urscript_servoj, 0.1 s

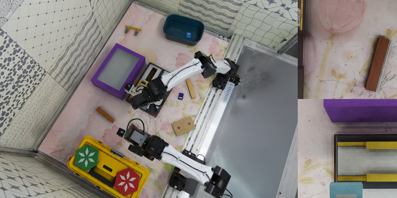R joints 54 137 128 -65 22 52, 360 86 105, 44 -2 -90, -3 -100 0, 26. L joints -4 66 56 -55 -3 -3, 271 297 166, 41 0 -91, 0 -100 0, 46. Camera 158 376 1189, 14 -28 -95, -89 -45 0
servoj([0.9408, 2.3876, 2.2326, -1.1388, 0.3877, 0.9140]) # right
rq_move(179) # right
servoj([-0.0718, 1.1545, 0.9843, -0.9607, -0.0526, -0.0492]) # left
rq_move(121) # left

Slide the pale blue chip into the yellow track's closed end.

servoj([0.9210, 2.3982, 2.2210, -1.1024, 0.3799, 0.8956]) # right
rq_move(255) # right
rq_move(122) # left
